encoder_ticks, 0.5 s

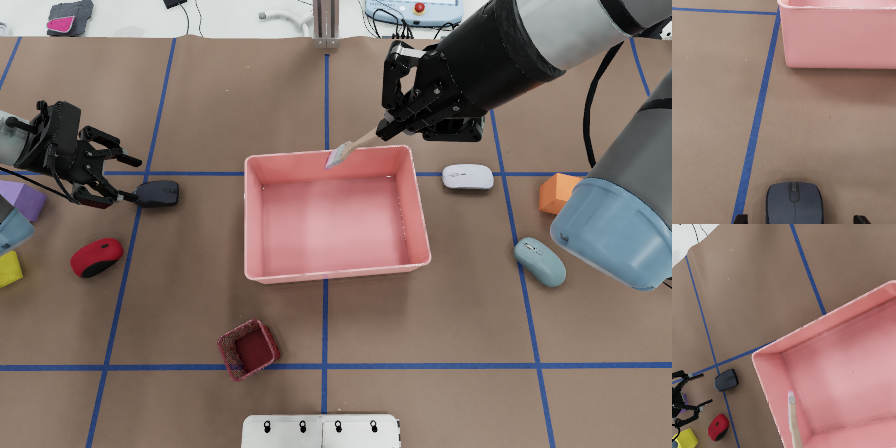R joints 47 -55 114 -78 128 94, 466 -84 353, 12 50 -86, -31 -80 -51, 6. L joints -53 -110 -68 -167 -137 8, 541 361 80, 6 -55 -83, -99 -11 0, 74. Camera 228 -18 684, 34 -1 -94, -1 -100 1
2579,1418,3346,1157,3501,3123,6,1441,796,1276,146,484,2134,74

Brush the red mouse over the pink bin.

2579,1418,3346,1157,3501,3123,0,1505,960,1028,435,605,2046,73
